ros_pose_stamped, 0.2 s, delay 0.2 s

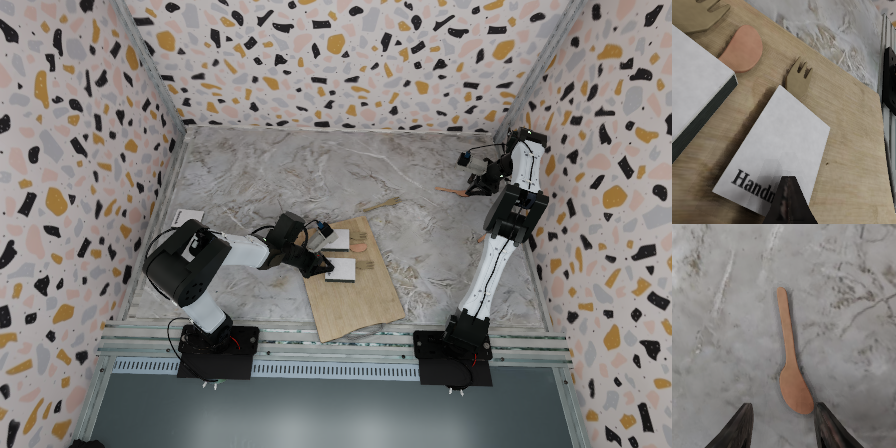R 480 -419 53, 12 40 -91, 95 -32 -2, 44. L 198 22 40, -2 -80 -60, -75 -39 54, 0. Camera -190 14 960, 50 -1 -87, 2 -100 2
right_pose: {position: {x: 0.4798, y: -0.4192, z: 0.0530}, orientation: {x: -0.794, y: -0.568, z: -0.169, w: 0.132}}
right_gripper: {position: 0.0441}
left_pose: {position: {x: 0.1978, y: 0.0219, z: 0.0397}, orientation: {x: 0.814, y: -0.370, z: 0.173, w: 0.412}}
left_gripper: {position: 0.0000}

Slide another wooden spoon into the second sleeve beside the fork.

right_pose: {position: {x: 0.4902, y: -0.4211, z: 0.0305}, orientation: {x: -0.783, y: -0.584, z: -0.166, w: 0.134}}
right_gripper: {position: 0.0525}
left_pose: {position: {x: 0.1978, y: 0.0245, z: 0.0360}, orientation: {x: 0.821, y: -0.368, z: 0.171, w: 0.401}}
